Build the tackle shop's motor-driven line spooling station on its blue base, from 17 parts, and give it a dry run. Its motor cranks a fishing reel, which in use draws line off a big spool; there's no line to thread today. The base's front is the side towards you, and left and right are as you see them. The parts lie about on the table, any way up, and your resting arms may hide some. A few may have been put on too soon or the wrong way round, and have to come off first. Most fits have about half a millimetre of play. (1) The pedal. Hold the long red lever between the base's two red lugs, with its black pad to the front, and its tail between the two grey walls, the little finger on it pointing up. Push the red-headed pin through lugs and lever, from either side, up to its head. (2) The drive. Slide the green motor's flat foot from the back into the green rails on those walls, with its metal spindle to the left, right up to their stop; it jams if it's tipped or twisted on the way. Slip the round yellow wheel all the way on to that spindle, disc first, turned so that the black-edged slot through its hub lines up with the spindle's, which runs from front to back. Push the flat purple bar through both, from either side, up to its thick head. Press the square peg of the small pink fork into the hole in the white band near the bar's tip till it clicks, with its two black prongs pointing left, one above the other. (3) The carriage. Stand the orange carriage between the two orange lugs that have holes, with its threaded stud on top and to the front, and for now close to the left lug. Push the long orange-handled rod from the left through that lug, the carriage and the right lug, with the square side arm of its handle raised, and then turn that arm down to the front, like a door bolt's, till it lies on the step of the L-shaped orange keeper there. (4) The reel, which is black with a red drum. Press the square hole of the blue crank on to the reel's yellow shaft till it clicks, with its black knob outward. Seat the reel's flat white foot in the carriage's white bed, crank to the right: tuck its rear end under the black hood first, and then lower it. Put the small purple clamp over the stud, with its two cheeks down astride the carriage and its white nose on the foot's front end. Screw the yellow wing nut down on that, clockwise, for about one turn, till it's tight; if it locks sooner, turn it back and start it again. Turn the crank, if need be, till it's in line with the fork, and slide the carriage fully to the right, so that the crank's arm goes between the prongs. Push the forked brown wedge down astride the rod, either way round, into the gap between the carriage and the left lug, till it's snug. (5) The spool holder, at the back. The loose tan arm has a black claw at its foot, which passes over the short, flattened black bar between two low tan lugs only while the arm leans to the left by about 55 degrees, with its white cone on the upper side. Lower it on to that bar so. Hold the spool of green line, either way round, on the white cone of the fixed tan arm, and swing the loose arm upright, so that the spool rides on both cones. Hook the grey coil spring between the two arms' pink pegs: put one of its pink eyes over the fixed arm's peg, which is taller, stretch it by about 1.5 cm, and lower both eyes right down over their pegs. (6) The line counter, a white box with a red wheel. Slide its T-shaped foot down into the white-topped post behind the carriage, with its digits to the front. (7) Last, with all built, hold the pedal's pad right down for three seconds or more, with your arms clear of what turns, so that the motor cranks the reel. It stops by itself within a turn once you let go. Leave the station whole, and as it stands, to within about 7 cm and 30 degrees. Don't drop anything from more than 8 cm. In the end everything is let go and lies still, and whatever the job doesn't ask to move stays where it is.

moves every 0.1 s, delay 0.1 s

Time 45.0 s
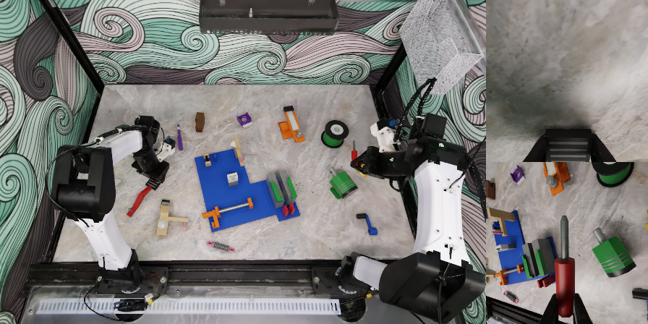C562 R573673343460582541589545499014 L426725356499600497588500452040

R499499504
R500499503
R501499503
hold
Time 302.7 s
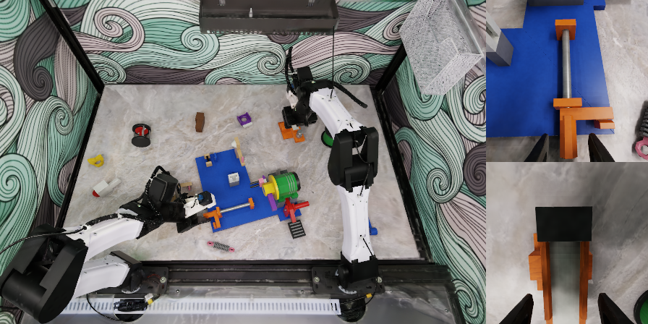C562 R545714405495597524597499524060 L473717323571568519525501403038

R501502502 L496511499498497504500
R501501502 L496510500499497503500
R501501501 L496508500500497503500
L496508500499497503500
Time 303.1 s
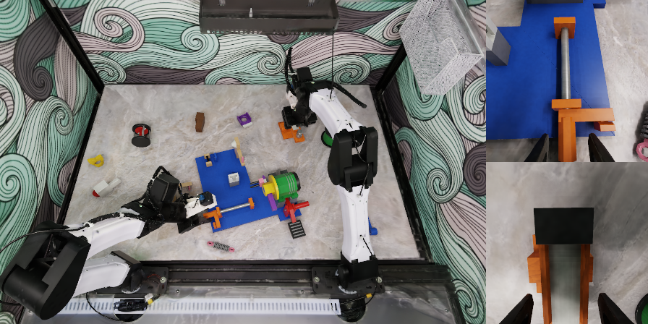C562 R545715405495597524597499524060 L473718323570569518525500403038

L495509499499497503500
L496508499499497503500
L497506499499498502500
L499502500
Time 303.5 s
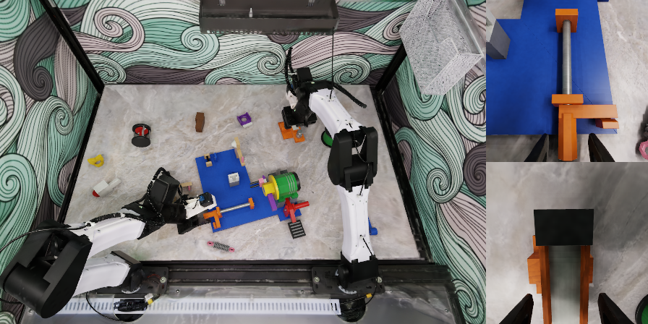C562 R545715405495597524597499524060 L472720322568571519527500404038

hold
hold
R500500500499500500460 L500500500500500500462
R499500500499499500460 L500500500500501500462
